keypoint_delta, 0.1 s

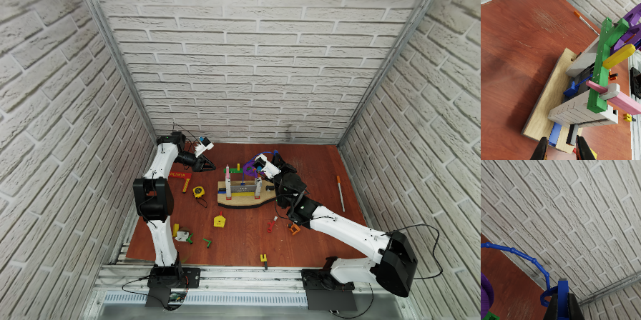R 148 571 466, -4 0 100, 57 -82 3, 9. L -117 710 520, 84 53 4, 33 -46 -82, 25. Camera 915, 1 79 62, 100 -2 0

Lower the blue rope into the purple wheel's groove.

R513518501503491500495508500 L500500500498502504501498496
